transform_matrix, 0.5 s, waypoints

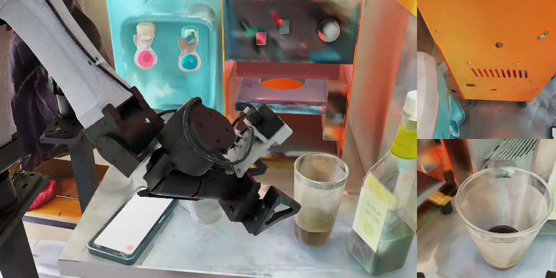R 461 -188 107, 77 49 -42, 50 -86 -9, 91. L 192 112 418, 86 -2 -50, -3 -100 -1, 92. Camera 437 -721 499, -12 85 -51, 99 12 -2
right matrix: 0.403 0.497 0.768 0.461 0.139 -0.863 0.486 -0.188 0.904 -0.089 -0.417 0.107; gripper: 0.091
left matrix: 0.503 -0.033 0.864 0.192 -0.028 -0.999 -0.021 0.112 0.864 -0.013 -0.504 0.418; gripper: 0.092

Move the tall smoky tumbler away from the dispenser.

right matrix: 0.327 0.470 0.819 0.480 0.170 -0.882 0.439 -0.194 0.930 -0.004 -0.369 0.129; gripper: 0.092
left matrix: 0.503 -0.032 0.864 0.192 -0.028 -0.999 -0.021 0.112 0.864 -0.014 -0.503 0.418
